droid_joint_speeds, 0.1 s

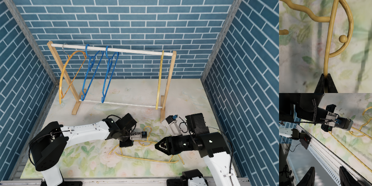R joints 10 44 53 -74 -46 0, 122 -162 237, 18 75 -63, 42 -64 -65, 41. L joints -54 105 67 -31 6 35, 225 -34 53, 15 -36 -92, -99 -3 -15, 7. Camera -135 -65 881, 65 -1 -76, -1 -100 1

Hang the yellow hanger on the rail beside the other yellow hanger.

[0.00, 0.00, 0.00, 0.00, 0.00, 0.00, 0.54, 0.36, -0.54, -0.62, 0.49, 0.31, 0.66, 1.00]
